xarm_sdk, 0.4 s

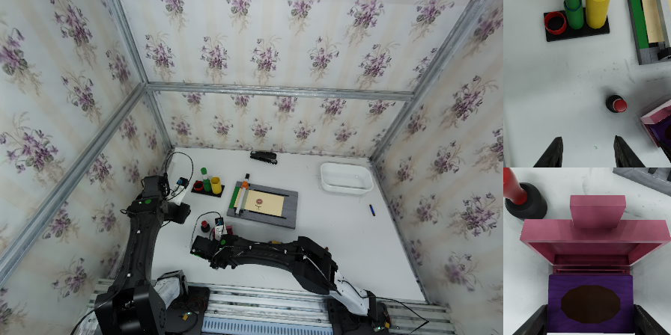R 178 178 42, 48 12 -87, 27 -96 1, 70. L 256 333 168, 49 -13 -86, -25 -97 0, 46. Camera -127 58 889, 65 4 -76, 7 -100 1
right.set_servo_cartesian([178.0, 177.9, 42.1, 179.1, -29.6, 16.0])
right.set_gripper_position(628)
left.set_servo_cartesian([256.4, 333.3, 168.0, -179.8, -30.3, -14.8])
left.set_gripper_position(415)

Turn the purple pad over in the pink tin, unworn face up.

right.set_servo_cartesian([178.5, 176.2, 55.9, 180.1, -30.3, 15.3])
right.set_gripper_position(589)
left.set_servo_cartesian([256.4, 333.0, 168.0, -179.8, -30.3, -14.8])
left.set_gripper_position(413)
